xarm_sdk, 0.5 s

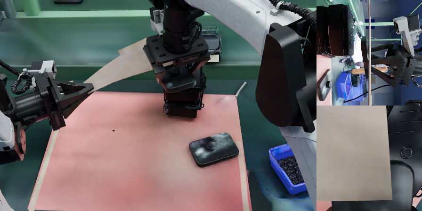R 384 14 151, 17 7 -98, 40 -92 0, 65. L 337 184 150, 45 -89 0, -1 0 100, 2. Camera -249 1 704, 70 5 -71, 4 -100 -4
right.set_servo_cartesian([383.7, 13.9, 150.6, -179.9, -10.4, 23.3])
right.set_gripper_position(584)
left.set_servo_cartesian([337.4, 184.1, 150.5, 89.8, -0.2, 27.0])
left.set_gripper_position(22)

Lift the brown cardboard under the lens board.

right.set_servo_cartesian([406.1, 19.0, 155.2, -179.9, -15.4, 22.2])
right.set_gripper_position(452)
left.set_servo_cartesian([322.5, 175.4, 143.2, 90.3, 1.3, 22.9])
left.set_gripper_position(0)
